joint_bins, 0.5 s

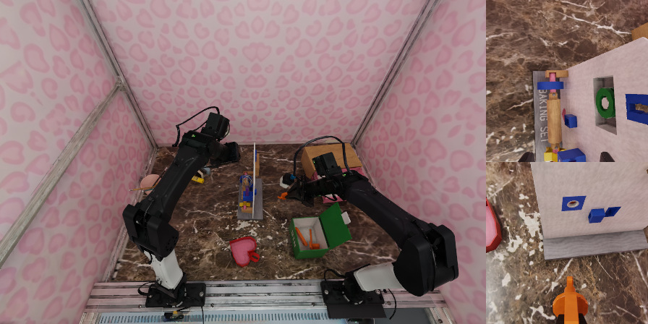R joints 19 81 64 -43 -35 -54, 287 -105 185, 19 67 -71, 98 -18 9, 6. L joints -24 102 110 -63 7 -26, 399 100 279, 46 -34 -82, -9 -93 35, 45. Camera -114 59 873, 64 1 -77, -1 -100 -2

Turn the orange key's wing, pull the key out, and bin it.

136 121 132 86 157 110 1 153 142 101 148 182 143 128
